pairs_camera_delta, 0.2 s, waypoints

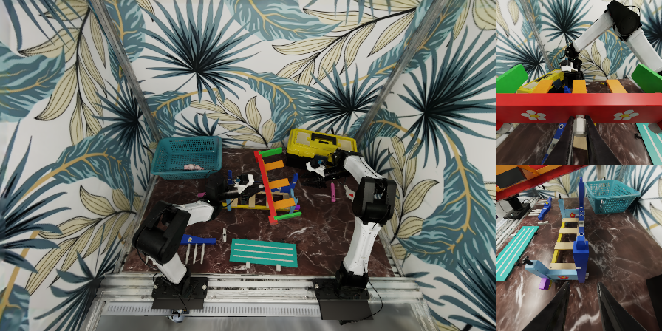R 260 69 922, -87 27 40, 5 -78 63, 41. L 50 85 793, 98 -14 15, 20 87 -45, 17. Camera 893, 2 -63 -78

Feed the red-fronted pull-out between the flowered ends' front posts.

R: position x=+0 y=+0 z=+0 grip=-1 | L: position x=+11 y=-7 z=-16 rotation rx=-1.6 ry=-0.1 rz=-1.1 grip=-17
